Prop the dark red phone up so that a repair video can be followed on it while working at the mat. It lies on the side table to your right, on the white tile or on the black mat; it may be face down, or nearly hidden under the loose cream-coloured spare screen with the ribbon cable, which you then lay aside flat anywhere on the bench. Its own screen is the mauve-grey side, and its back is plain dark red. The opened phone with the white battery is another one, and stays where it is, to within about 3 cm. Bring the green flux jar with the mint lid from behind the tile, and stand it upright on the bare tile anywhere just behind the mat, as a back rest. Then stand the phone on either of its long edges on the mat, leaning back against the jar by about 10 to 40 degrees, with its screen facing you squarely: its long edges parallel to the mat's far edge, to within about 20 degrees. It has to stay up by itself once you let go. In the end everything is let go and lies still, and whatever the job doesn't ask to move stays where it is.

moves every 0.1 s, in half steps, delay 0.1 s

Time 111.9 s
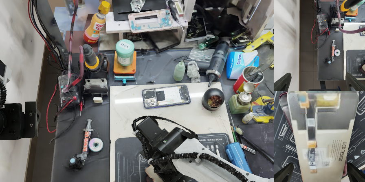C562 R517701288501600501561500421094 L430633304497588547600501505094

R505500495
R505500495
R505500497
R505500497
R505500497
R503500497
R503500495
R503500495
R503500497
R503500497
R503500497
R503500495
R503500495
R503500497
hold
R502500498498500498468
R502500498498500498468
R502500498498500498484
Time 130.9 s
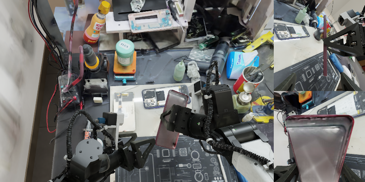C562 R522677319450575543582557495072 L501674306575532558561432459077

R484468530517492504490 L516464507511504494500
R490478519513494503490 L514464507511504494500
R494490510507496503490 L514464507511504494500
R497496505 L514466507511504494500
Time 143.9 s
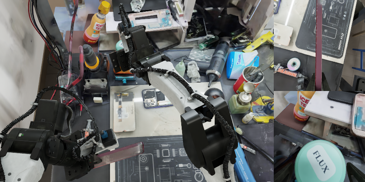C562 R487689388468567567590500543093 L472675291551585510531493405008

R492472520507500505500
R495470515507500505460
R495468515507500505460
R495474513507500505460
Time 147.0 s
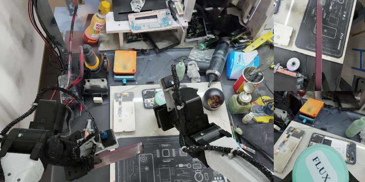C562 R519684335471565570592499539062 L471674291551585510531492405008

R531462481527506513490
R522450499527506513490
R514454515525506511490
R504458526523504509490
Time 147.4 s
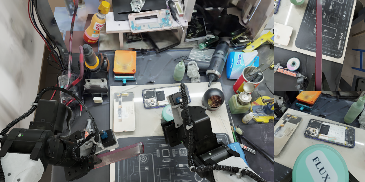C562 R524689327472565570593499538062 L471674291551585510531492405008

R504466526518504508490
R504474526516504507490
R504478526514504507490
R503480524511504506490
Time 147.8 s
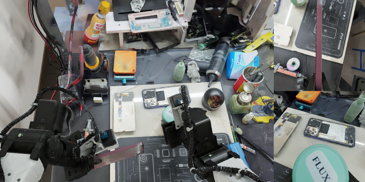C562 R524691326472566570593499537062 L471674291551585510531492405008

R504478526514504507490
R504476526514504507490
R502478526513504505490
R504480526511504506490
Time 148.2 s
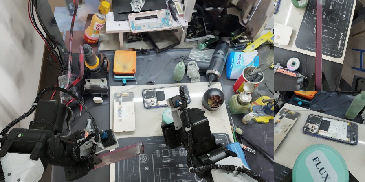C562 R524693326473567569593499537062 L471674291551585510531492405008

R505480523511504506490
R505480522510504506490
R506480519509504504490
R506480517509504504490
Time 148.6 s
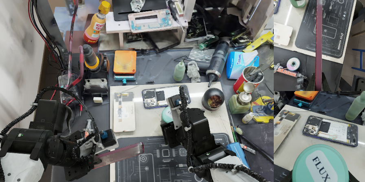C562 R524693327472566570593499537062 L471674291551585510531492405008

R506480517509504504490
R506480517509504504490
R506480517509504504490
R506480517509504504490
R506480517507504505490
R503480516507502505490
R499480513507502505490
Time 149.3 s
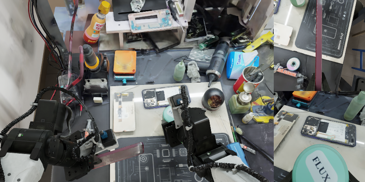C562 R525693328473566570593499536062 L471674291551585510531492405008

R494480511507500505490
R494480511507500505490
R494480511507500505490
R494480511507500505490
R494480511507500505490
R494480511507500505490
R494482510507500503490
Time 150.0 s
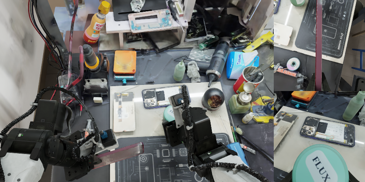C562 R525693328474565571593499535062 L471674291551585510531492405008

R496484509507500503490
R497486507
R497488505
R497490505
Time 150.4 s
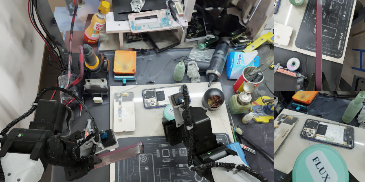C562 R525692329473564572594500535062 L471674291551585510531492405008

R498492502
R498492502
R498492502
R498492502502498500527
R498492502502498500527
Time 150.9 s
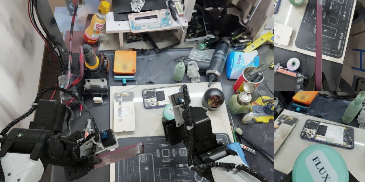C562 R525692329473564572594500535063 L471674291551585510531492405008

R498492502502498500523
R498496500
hold
hold
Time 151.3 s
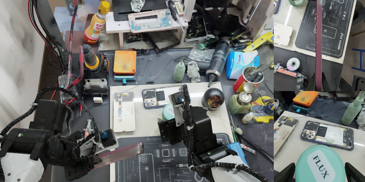C562 R525691330473563573594500535088 L471674291551585510531492405008

R506478480507498503500
R512458463513498505500
R530442450513502505500
R546442449509506502500
R553464452498508498500
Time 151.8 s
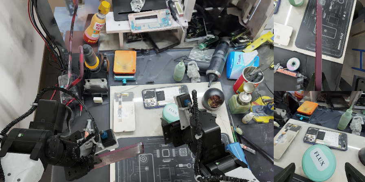C562 R527681327471553580594500534088 L471674291551585510531492405008

R564492453477512491500
R573508458460514484500
R562512466456512485500
R559492463456510487500 L520494516500504498493
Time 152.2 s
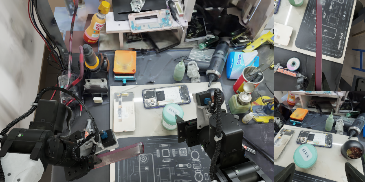C562 R538673325480555581597499524088 L471674291551585510531492405008

R561490450452510488500 L537490531497508495493
R550496448455506491500 L541488536497510495493
R542496440456504493500 L559490545496512493493
R536502431454504496500 L569492546494514493493
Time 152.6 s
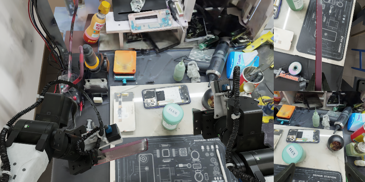C562 R548666324490565575599498514088 L475673294553585507528491404008

R539496426454504496500 L583490554496516491493
R527502435461502498500 L565492547496512493493
R525502427459502499500 L569498542498512492493
R523500417455502501500 L577502543496512493493
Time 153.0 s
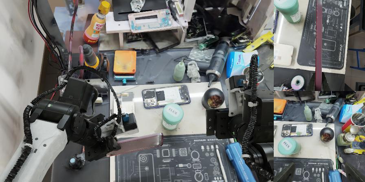C562 R556661319496574567600498508088 L485672300555583500520487403008

R530486412455506501500 L592506546496516493493
R520496422460502503500 L574506537496512493493
R504516436464498504500 L573514535496510493493
R491532449468494505500 L579520534494510493493
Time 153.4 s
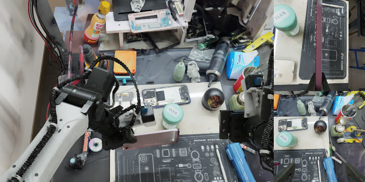C562 R562655312501580560600498502088 L495673305557582493512483402008

R487530460474492504500 L589526534492514493493
R489520468480492504500 L578526528495512495493
R490516472484492503500 L557532527493506497493
R488514474484494503500 L540534526494504499493
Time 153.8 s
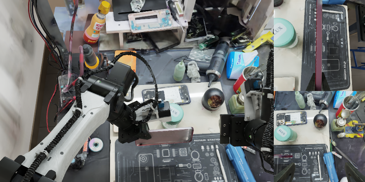C562 R562657310500584555600498502088 L506677309557581486506479402008

R488514474486494503500 L536538525494502499493
R488514474486494503500 L533540519494504499493
R488514474486494503500 L532534516496504499493
R488514474486494503500 L530528516498504498493
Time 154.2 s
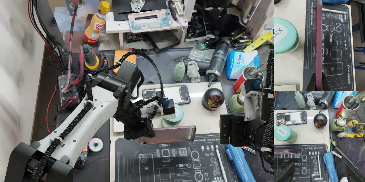C562 R562657310500584555600498502088 L508682311556581483506475403008

R488514474486494503500 L528524516
R489512476486494503500 L528524514498502498493
R492510481490496502500 L528526514
R496506489494496501500 L530528514496504499493
